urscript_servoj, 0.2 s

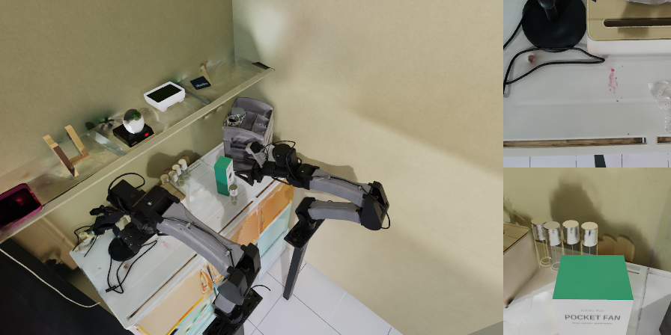R joints 7 35 27 -4 -12 -3, 282 -144 192, 92 33 -21, 34 -94 0, 88. L joints 12 77 98 -84 7 12, 276 262 253, 46 -2 -89, -2 -100 2, 92. Camera -212 374 946, 45 -52 -73, -76 -65 0
servoj([0.1180, 0.6051, 0.4707, -0.0686, -0.2137, -0.0468]) # right
rq_move(12) # right
servoj([0.2112, 1.3398, 1.7136, -1.4667, 0.1302, 0.2014]) # left
rq_move(0) # left

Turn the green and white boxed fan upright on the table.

servoj([0.1177, 0.6476, 0.4277, 0.0119, -0.2270, -0.0514]) # right
